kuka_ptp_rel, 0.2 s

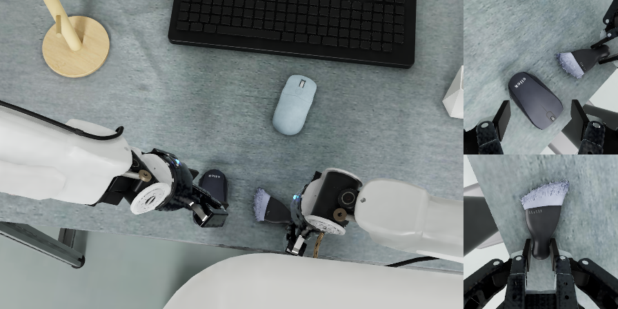R joints -48 -19 94 -93 40 6 62, 282 -66 18, 4 14 -99, 95 -31 0, 28. L joints -70 31 -118 -109 7 25 -19, 308 79 68, 16 -41 -90, -70 -69 19, 72. Camera 94 25 981, 29 2 -96, 8 -100 0

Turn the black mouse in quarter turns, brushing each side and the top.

R: PTP_REL {A1 -1.67, A2 1.11, A3 -0.96, A4 4.88, A5 -1.72, A6 -3.92, A7 -1.24}
R: GRIP(0.0)
L: PTP_REL {A1 6.20, A2 1.16, A3 7.27, A4 -2.92, A5 9.75, A6 11.97, A7 6.00}
L: GRIP(72.5)
